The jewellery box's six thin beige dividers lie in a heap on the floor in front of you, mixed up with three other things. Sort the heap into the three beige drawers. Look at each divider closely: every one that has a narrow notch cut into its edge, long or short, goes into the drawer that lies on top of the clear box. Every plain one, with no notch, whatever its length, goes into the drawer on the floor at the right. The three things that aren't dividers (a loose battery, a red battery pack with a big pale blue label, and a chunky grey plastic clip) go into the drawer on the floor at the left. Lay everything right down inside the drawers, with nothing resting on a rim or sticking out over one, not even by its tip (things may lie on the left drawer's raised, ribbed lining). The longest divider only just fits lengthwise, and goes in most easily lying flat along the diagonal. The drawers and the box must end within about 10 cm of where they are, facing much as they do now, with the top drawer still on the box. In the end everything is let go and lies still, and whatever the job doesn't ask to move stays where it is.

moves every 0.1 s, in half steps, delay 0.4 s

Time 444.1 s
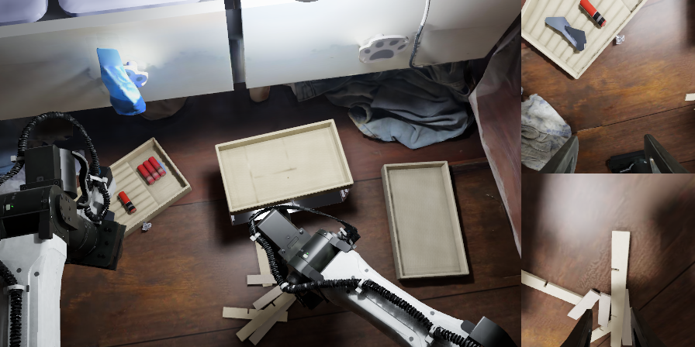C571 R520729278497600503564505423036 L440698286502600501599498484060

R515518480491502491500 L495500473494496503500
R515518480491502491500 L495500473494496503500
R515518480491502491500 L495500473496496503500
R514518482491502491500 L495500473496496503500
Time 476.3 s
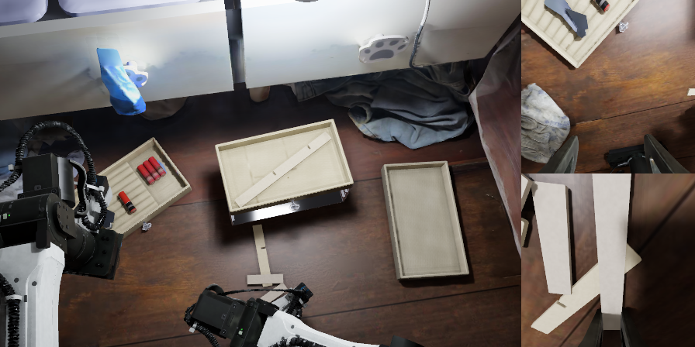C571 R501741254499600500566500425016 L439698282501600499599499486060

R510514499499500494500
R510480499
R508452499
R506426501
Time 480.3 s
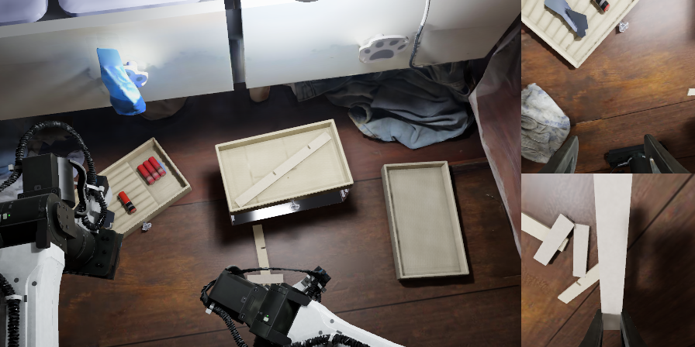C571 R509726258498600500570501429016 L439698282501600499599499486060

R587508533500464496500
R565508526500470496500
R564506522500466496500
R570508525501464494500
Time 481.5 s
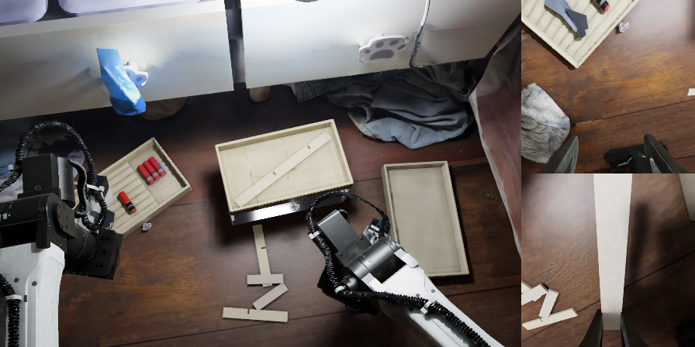C571 R541724273498600501589502455016 L439698282501600499599499486060

R581506530500462496500
R562506524500468496500
R558506523500464496500
R565504530500462498500
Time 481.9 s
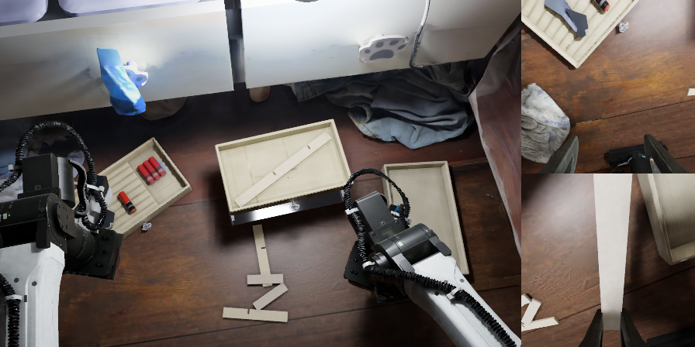C571 R552724278499600501594502465016 L439698282501600499599499486060

R580502540502462498500
R558504535502468498500
R550522534500464498500
R550538534498462498500
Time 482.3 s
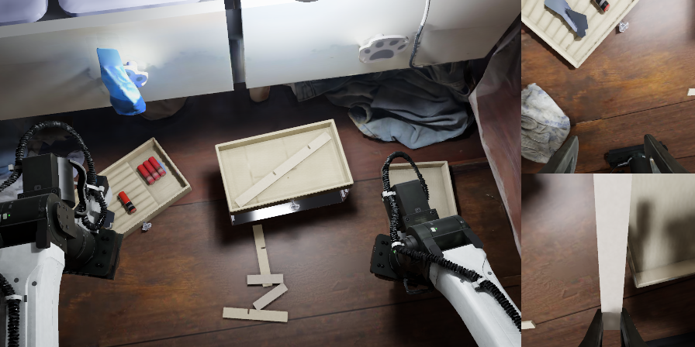C571 R563724281499600501597502476016 L439698282501600499599499486060

R557544541500464498500
R547536544504470499500
R523538541508474499500
R510540535508480499500
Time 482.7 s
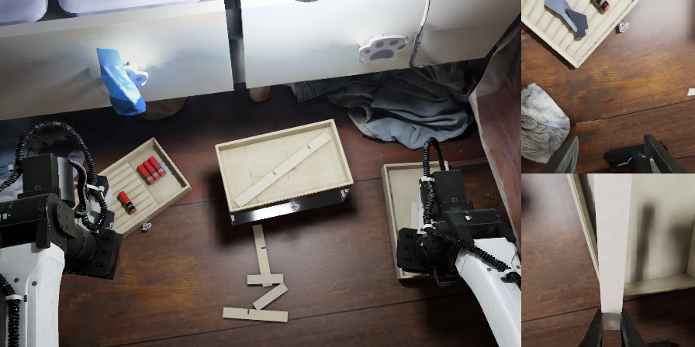C571 R573724285499600501599501488016 L439698282501600499599499486060

R504546531508484499500
R506550521504488499500
R504550513502492498500
R505548511502492498500
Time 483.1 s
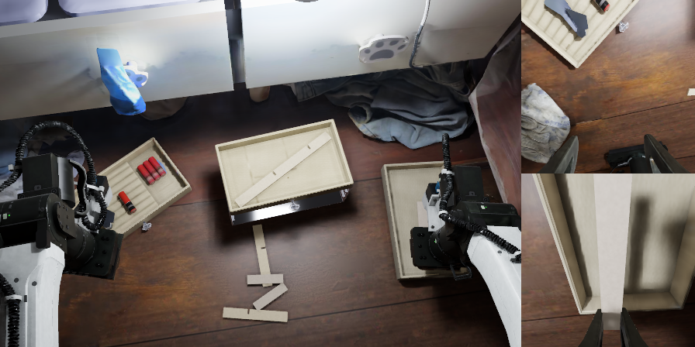C571 R579728287499600499600501498016 L439698282501600499599499486060

R505544511502494498500
R505544511502494500500
R505540511
R505538509
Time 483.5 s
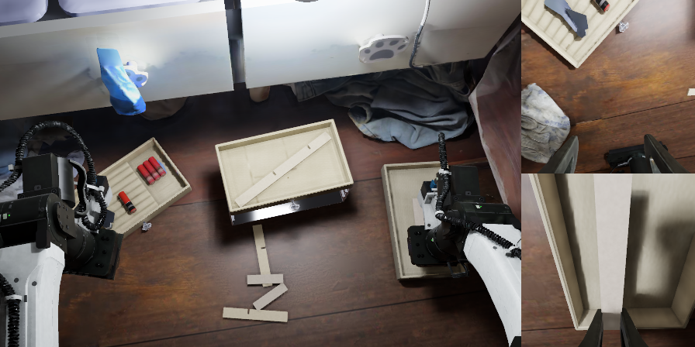C571 R579732289499600501600501502016 L439698282501600499599499486060

R503534506
R503532504500496500514
R503530504498496500514
R503530504498496500509
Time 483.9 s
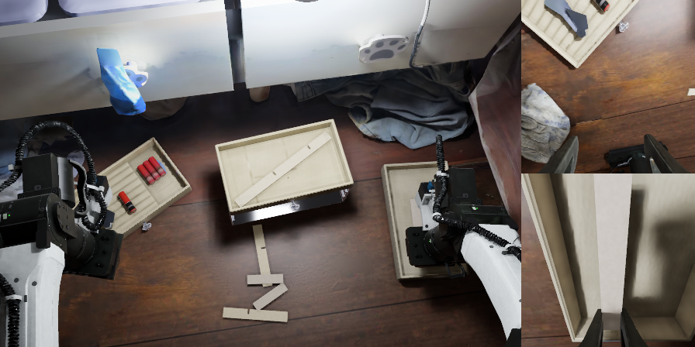C571 R579734290499600502600501504016 L439698282501600499599499486060

R503528504
R503526504
R503524504
R503524504
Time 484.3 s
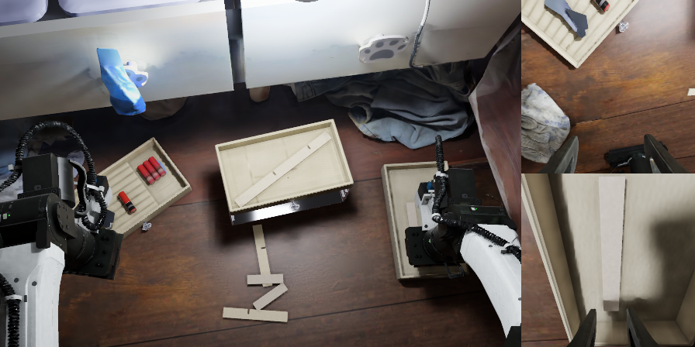C571 R579735290499600502600501504029 L439698282501600499599499486060

R503524504
R503524504
R503526504
R504522502
R504514502
R503508504
R502508502
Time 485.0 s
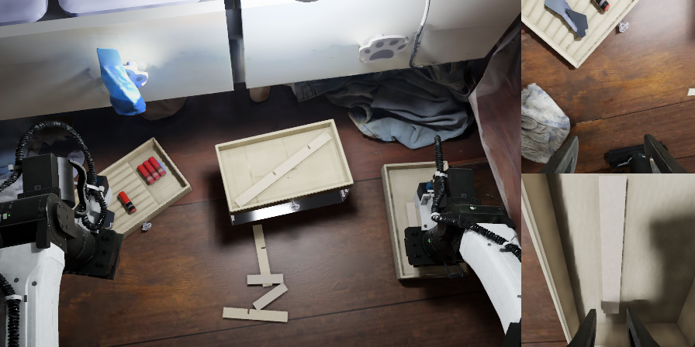C571 R579736290499600502600501504029 L439698282501600499599499486060

R502508502
R502508502
R502508500
R502508500
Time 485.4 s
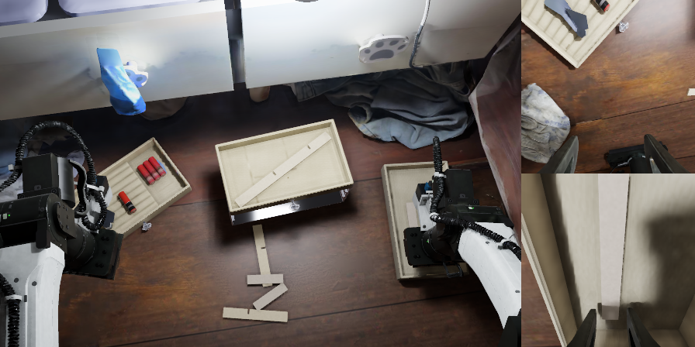C571 R580738290499600502600501505029 L439698282501600499599499486060

R502508500
R502508500
R502508500
R502508500
R502506500
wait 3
R500456498500492500500
R500410498500482498500
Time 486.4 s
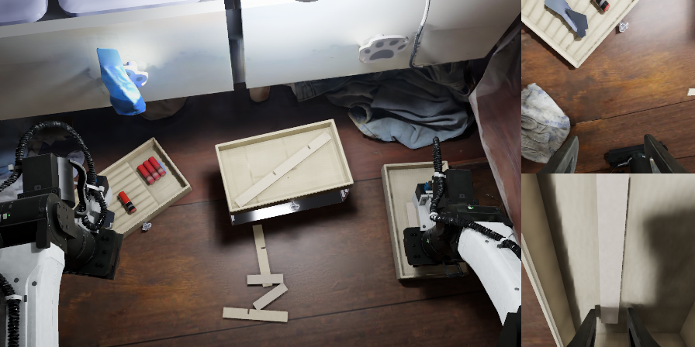C571 R580738290499600502600501505029 L439698282501600499599499486060

R475394489500468498500
R452390480504456499500
R429426457500450498500
R416458443494448497500
R435476452494460497500
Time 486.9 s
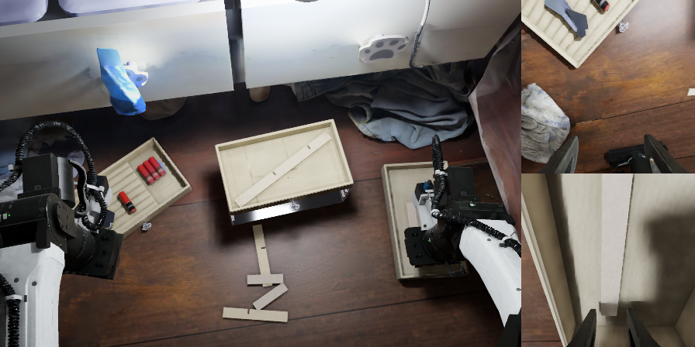C571 R580735291499600501600501510029 L439698282501600499599499486060

R440486450496462498505
R438488450498462498505
R443486457500466498500
R439486458500464498500
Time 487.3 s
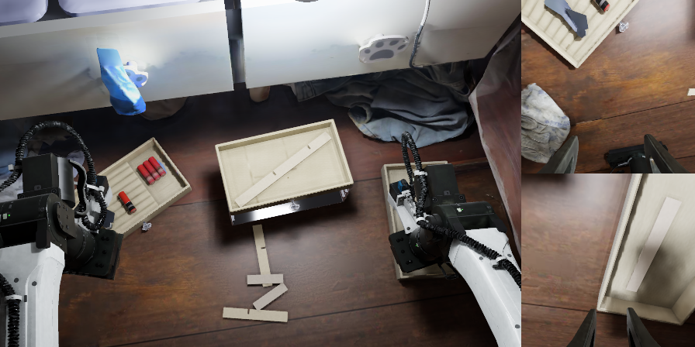C571 R569725288498600502594501534029 L439698282501600499599499486060

R437488456500462498500
R443488459500466498500
R438488460500464498500
R436488466502464498500
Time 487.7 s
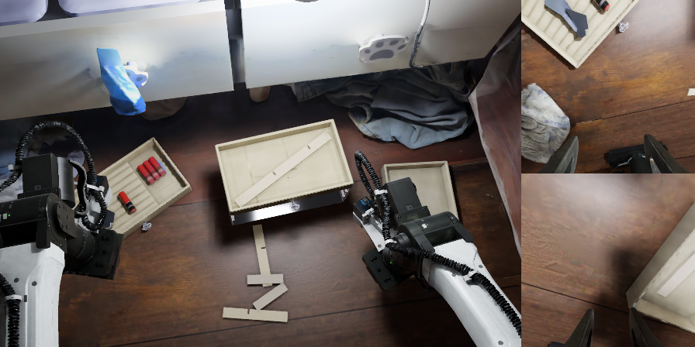C571 R559726282498600500585501552034 L439698282501600499599499486060

R441488471502468498500
R436490482502464498505
R428492495502464498505
R431492502502466498500
